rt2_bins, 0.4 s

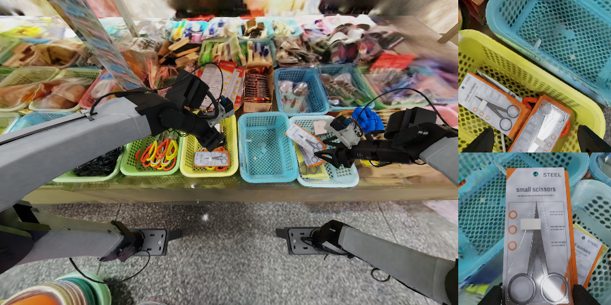R 287 -338 156, 48 46 -74, 73 -68 6, 63. L 328 30 180, 29 -46 -84, -84 -55 1, 77. Camera 54 -11 575, 46 0 -89, -1 -100 -1

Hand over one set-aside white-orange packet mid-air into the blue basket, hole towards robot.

0 135 145 128 127 136 163 100 130 98 116 126 127 97 44
